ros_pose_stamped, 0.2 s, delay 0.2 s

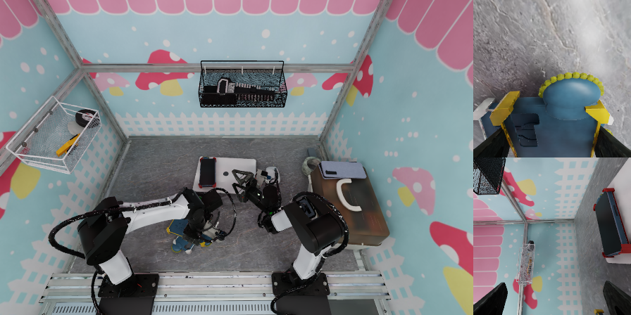R 353 -72 172, 70 72 0, 0 0 -100, 99. L 176 68 51, -4 1 -100, -92 39 4, 80. Camera -115 -71 896, 63 -1 -78, -1 -100 1
right_pose: {position: {x: 0.3528, y: -0.0724, z: 0.1718}, orientation: {x: -0.654, y: 0.267, z: -0.265, w: 0.657}}
right_gripper: {position: 0.0989}
left_pose: {position: {x: 0.1759, y: 0.0678, z: 0.0512}, orientation: {x: 0.554, y: -0.832, z: -0.018, w: 0.013}}
left_gripper: {position: 0.0801}

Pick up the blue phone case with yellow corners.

right_pose: {position: {x: 0.3528, y: -0.0724, z: 0.1719}, orientation: {x: -0.654, y: 0.266, z: -0.265, w: 0.657}}
right_gripper: {position: 0.0998}
left_pose: {position: {x: 0.2180, y: 0.0498, z: 0.1180}, orientation: {x: 0.739, y: -0.654, z: 0.115, w: 0.114}}
left_gripper: {position: 0.0727}
